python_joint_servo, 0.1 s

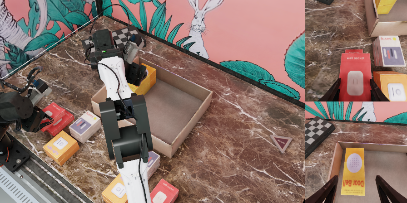R joints 52 136 124 -42 33 36, 438 102 129, 73 5 -69, 8 -100 0, 76. L joints -63 31 23 -60 -34 -55, 140 235 82, 64 -3 -77, -3 -100 1, 52. Camera -98 -377 813, 52 39 -76, 60 -80 0
right.servo_j([0.914, 2.370, 2.168, -0.734, 0.576, 0.631])
right.gripper.move(0.076)
left.servo_j([-1.100, 0.538, 0.402, -1.047, -0.594, -0.956])
left.gripper.move(0.052)

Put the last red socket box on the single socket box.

right.servo_j([0.912, 2.378, 2.167, -0.728, 0.580, 0.622])
left.servo_j([-1.099, 0.526, 0.401, -1.056, -0.631, -0.958])
left.gripper.move(0.045)
